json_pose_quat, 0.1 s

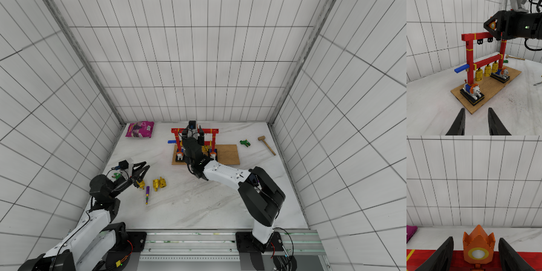R 440 -13 273, 100 -2 0, -2 -100 0, 54. L 277 212 187, 74 -67 -4, -67 -74 1, 29. Camera -47 -62 794, 64 1 -77, 0 -100 -1
{"right": {"position": [0.440, -0.013, 0.273], "rotation": [0.008, 0.708, -0.009, 0.707], "gripper": 0.054}, "left": {"position": [0.277, 0.212, 0.187], "rotation": [0.250, 0.676, -0.255, 0.644], "gripper": 0.029}}

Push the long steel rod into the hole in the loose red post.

{"right": {"position": [0.426, -0.013, 0.274], "rotation": [0.012, 0.707, -0.007, 0.707]}, "left": {"position": [0.287, 0.216, 0.179], "rotation": [0.237, 0.698, -0.247, 0.629], "gripper": 0.038}}
